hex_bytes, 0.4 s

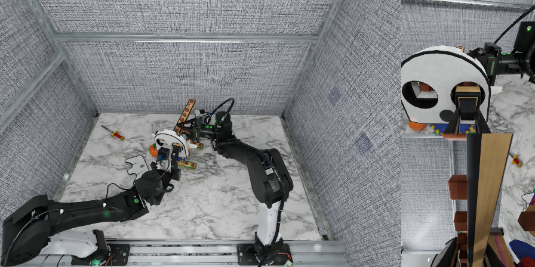R -80 620 548, -98 0 19, -1 100 -1, 27. L -93 619 418, 29 4 96, 96 0 -29, 17. Camera 869, 0 77 64, 100 -1 0

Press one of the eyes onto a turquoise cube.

800800800800800800FFF803809803800800800FFF
